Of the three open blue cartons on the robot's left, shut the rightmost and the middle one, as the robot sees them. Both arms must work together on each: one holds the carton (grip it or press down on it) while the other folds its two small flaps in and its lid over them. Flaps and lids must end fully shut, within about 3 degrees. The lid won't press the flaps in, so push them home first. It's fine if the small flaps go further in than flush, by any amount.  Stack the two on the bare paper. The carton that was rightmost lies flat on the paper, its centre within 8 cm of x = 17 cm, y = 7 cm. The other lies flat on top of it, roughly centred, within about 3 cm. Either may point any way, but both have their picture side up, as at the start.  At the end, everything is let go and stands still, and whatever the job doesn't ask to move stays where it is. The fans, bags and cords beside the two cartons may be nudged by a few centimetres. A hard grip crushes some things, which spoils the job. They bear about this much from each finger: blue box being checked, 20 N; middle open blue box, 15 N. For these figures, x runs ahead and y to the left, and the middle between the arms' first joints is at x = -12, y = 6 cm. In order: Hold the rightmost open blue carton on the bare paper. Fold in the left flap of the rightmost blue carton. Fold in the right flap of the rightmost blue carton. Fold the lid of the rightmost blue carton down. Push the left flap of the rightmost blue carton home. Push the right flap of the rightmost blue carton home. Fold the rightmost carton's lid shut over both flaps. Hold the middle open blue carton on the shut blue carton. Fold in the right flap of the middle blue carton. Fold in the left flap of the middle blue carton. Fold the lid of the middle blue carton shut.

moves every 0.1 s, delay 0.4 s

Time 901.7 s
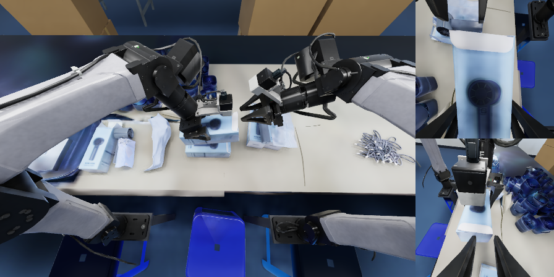C562 R523579309415552507503491600032 L500595303551586496496498400070

R516515493490502493500 L490531513506497509500
R514518494490502494500 L489530513505497508500
R513519495490502494500 L489529513505496508500
R512518496491502494500 L490528512504497508500
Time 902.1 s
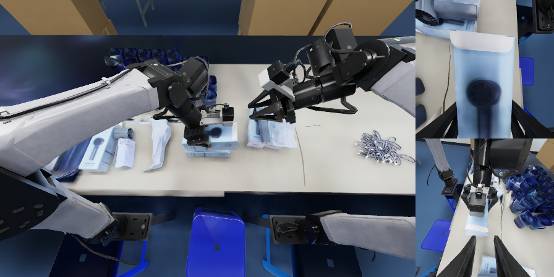C562 R527575307417555506502492600032 L501605302546589493494495400070

R512518497491502494500 L490528512504497508500
R510516497492502495500 L489528512504497508500
R506511496494501497500 L489528511504497508500
R503505495496500499500 L489525511504497508500
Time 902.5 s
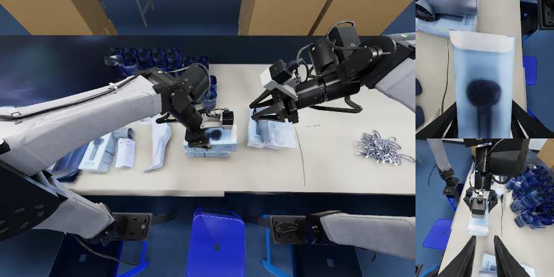C562 R528576306418557505502493600032 L501608302546589494494496400070

R501503496 L489522511504497508500
R500502498 L488520510504497508500
L488520509503497508500
L488520509503496508500
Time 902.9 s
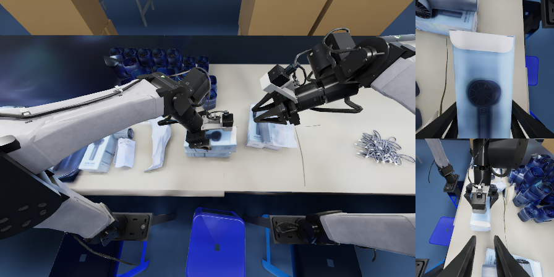C562 R531579306420560503503499600032 L501611303546589494494496400070

L488520509503497508500
L489517509503497507500
L491511508503497506500
L493506506502498504500
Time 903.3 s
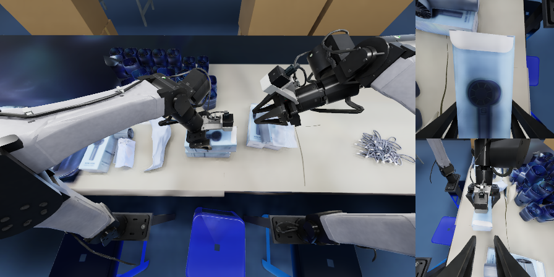C562 R531579305420560503503500600032 L501611303545589495494497400070

L495503504501498502500
L497501502
L497502501
L498502501
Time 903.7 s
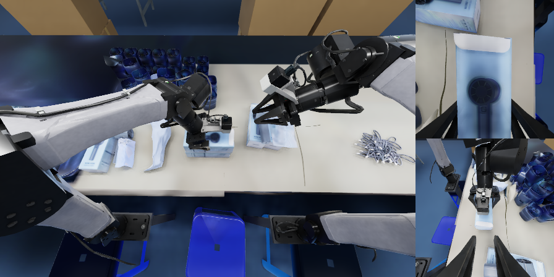C562 R531579305420560503503500600032 L499615305541591497496499400070

L498502501
L498501500500500501520
L498501500500500501520
L500499500500500500512
L502498499
L502498499
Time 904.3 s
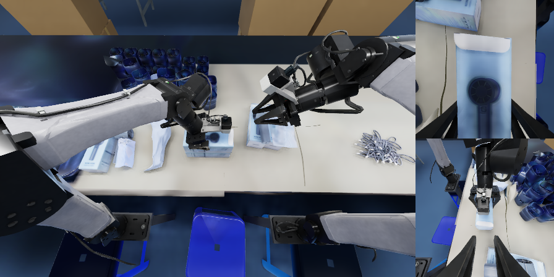C562 R531580305420560502503500600032 L499616305540592498496500400079

L502498499
L502485499
L502473499
L496455499
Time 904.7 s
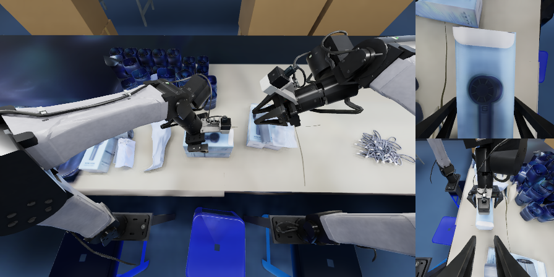C562 R531580305420560502503500600032 L498616305539592499497500400090

L489442498
L477443495
L469446491
L474460487497502500500
L484469484498503499500
L493478484498503498500
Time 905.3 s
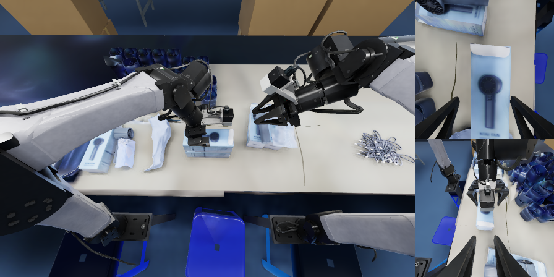C562 R531579305420560502503500600032 L498605309540592501498502400090

L497480487499503498500
L498480489500503497500
L499480490500503497500
L500481492500502496500
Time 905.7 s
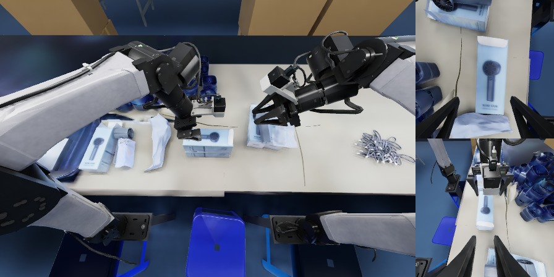C562 R531579305420560502503500600032 L492600309537593500499500400090

L501486494500501497500
L500494496
hold
L500502500
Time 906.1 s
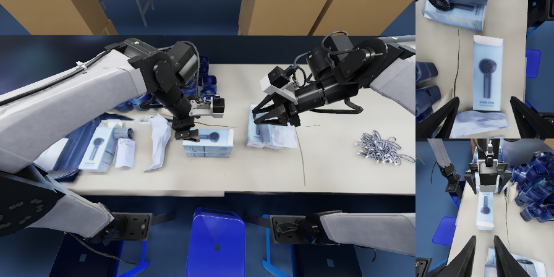C562 R531579305420560502503500600032 L491597307538593499498500400090

L500502501
L501502501
L501502501
L500502502
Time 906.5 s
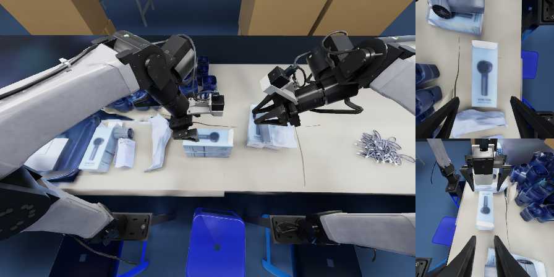C562 R531579305420560502503500600032 L491594305540592498497500400090

L500502502
L501502501
L501502501
L500502501
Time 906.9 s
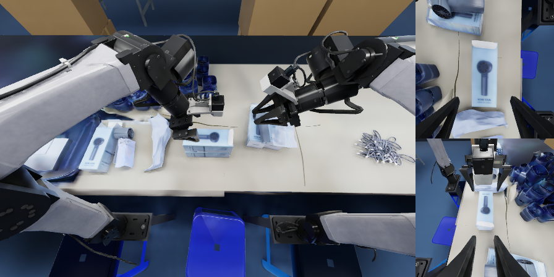C562 R531579305420560502503500600032 L491594305540592498497500400090

L500502501
L501502501
L501502501
L500502501
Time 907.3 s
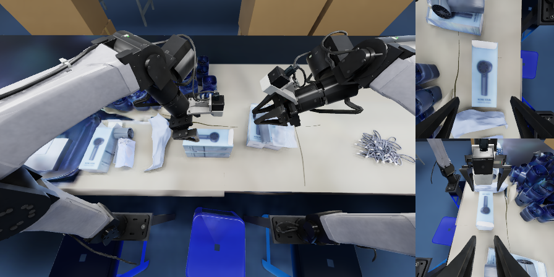C562 R531579305420560502503500600032 L491594305540592498497500400090

L500502501
hold
hold
hold
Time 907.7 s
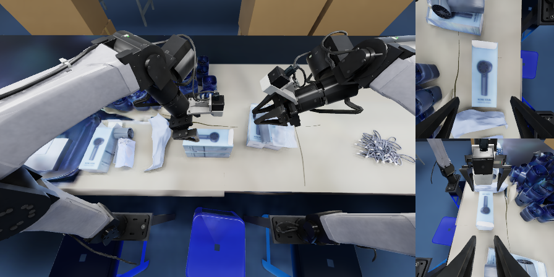C562 R531579305420560502503500600032 L491594305540592498497500400090

done
